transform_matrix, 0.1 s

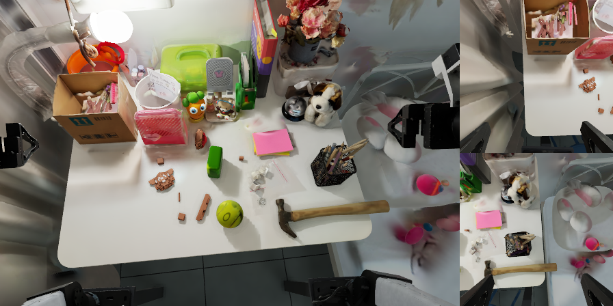R 281 -354 309, 49 0 -87, 0 -100 0, 95. L 271 363 295, 44 2 -90, 3 -100 0, 95. Camera 55 -6 721, 41 -3 -91, -4 -100 2
right matrix: 0.870 0.002 0.493 0.281 0.001 -1.000 0.002 -0.354 0.493 -0.001 -0.870 0.309; gripper: 0.095
left matrix: 0.900 0.032 0.435 0.271 0.027 -0.999 0.017 0.363 0.436 -0.004 -0.900 0.295; gripper: 0.095

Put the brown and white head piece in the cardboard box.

left matrix: 0.894 0.091 0.438 0.274 0.081 -0.996 0.042 0.359 0.440 -0.002 -0.898 0.290; gripper: 0.090
